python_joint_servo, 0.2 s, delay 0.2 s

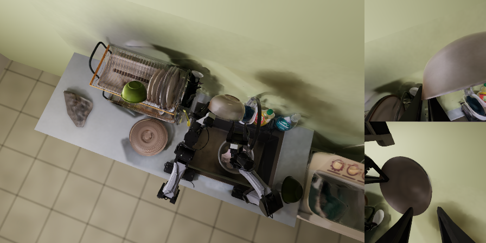R joints 49 82 56 76 16 -45, 289 34 514, 63 30 72, 9 -95 31, 48. L joints -4 59 87 -19 5 18, 317 194 562, 98 -16 14, -11 -94 -32, 11. Camera -6 209 1535, 21 7 -97, 33 -94 0
right.servo_j([0.863, 1.437, 0.984, 1.320, 0.276, -0.793])
right.gripper.move(0.048)
left.servo_j([-0.073, 1.036, 1.527, -0.329, 0.094, 0.308])
left.gripper.move(0.011)

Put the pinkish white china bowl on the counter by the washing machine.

left.servo_j([-0.071, 1.047, 1.526, -0.326, 0.095, 0.309])
left.gripper.move(0.000)
